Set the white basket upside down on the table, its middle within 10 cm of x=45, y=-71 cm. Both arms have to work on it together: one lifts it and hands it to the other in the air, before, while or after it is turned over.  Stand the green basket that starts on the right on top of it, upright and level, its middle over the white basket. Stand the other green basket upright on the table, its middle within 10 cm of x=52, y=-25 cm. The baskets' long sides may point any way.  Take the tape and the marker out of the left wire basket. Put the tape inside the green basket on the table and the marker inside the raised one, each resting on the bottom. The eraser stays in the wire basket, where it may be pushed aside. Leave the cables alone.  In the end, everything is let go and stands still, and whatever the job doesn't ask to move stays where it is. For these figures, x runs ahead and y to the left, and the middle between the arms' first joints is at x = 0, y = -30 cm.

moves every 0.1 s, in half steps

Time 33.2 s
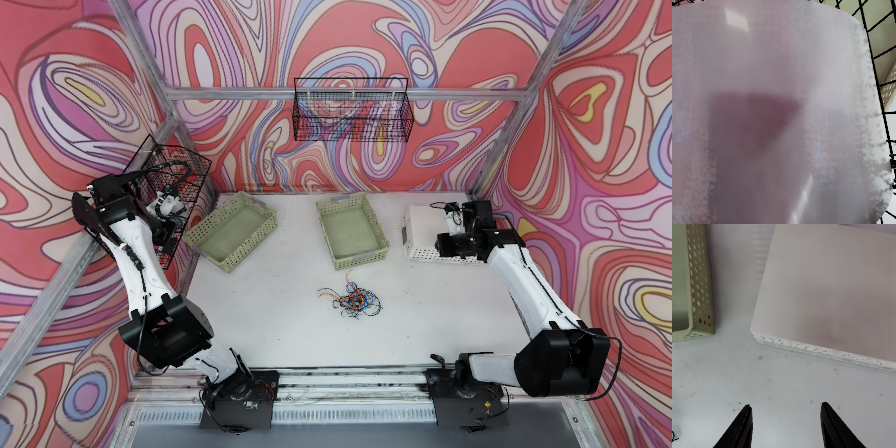C550 R585674376492584553599500515046 L384650370473583548591539484022

L491516507502502500495
L495516505502502500494
L497516505
L498516502
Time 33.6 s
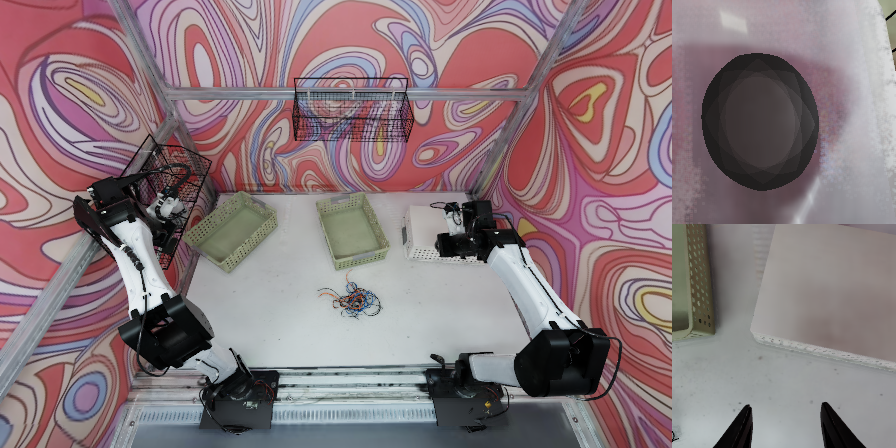C550 R585674376492584553599500515046 L384651371473583550591539484015

L500518502
L500518502
L500518502
L500518502498500498485
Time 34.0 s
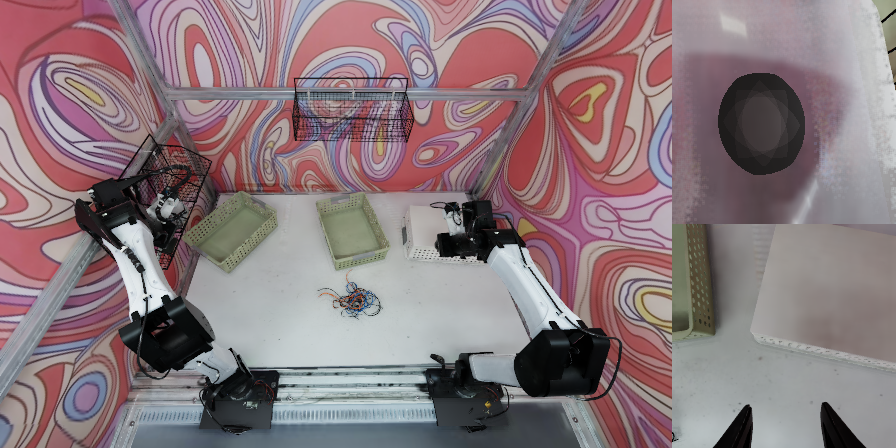C550 R585674376492584553599500515046 L384651371473582551590540484009

L500518502495500497485
L500516500
L500514500
L500514500
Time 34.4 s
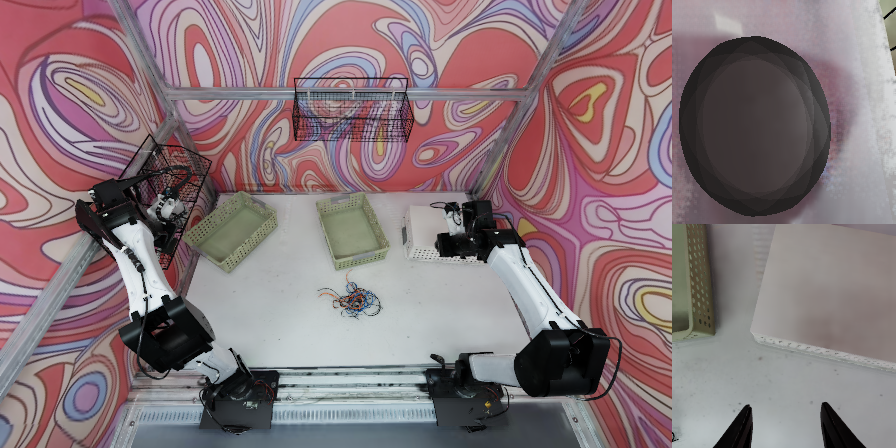C550 R585674376492584553599500515046 L384652371473582551590540484000

L500514500
L500512500
L500512500
L500512500
L500512500
L500512500
L500512500
L500512500
L500510500
L500510500
L500510500
L500510500
L500510500
L500510500
L502500500498504500500
L502490500500508502500
L502486500500508502514
L504484497500506500514
L503486495500504500521
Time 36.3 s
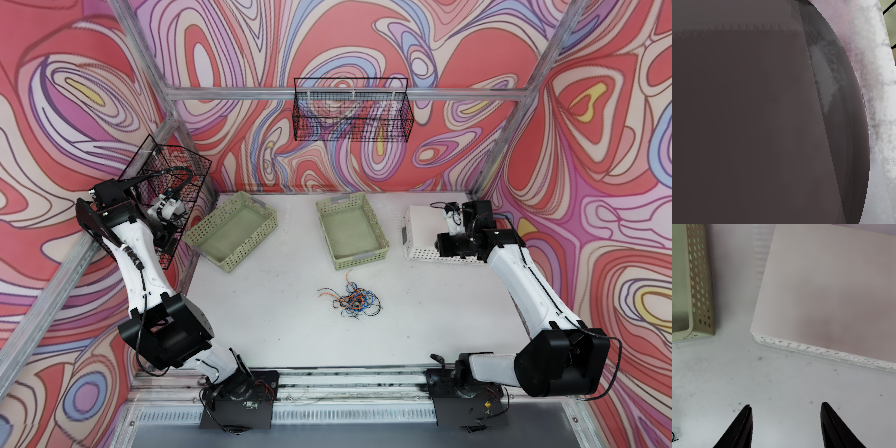C550 R585674376492584553599500515046 L384653372475583550590539481016

L503478493502502502510
L503478495505502503505
L504482497
L504486497
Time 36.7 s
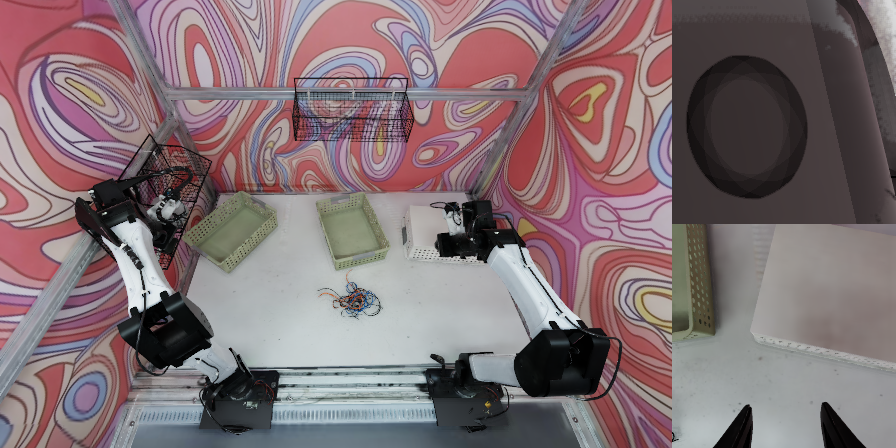C550 R585674376492584553599500515046 L383653372475583550590539480023

L502490498
L502494498504500501491
L501500496504500501491
L501502496504500501494
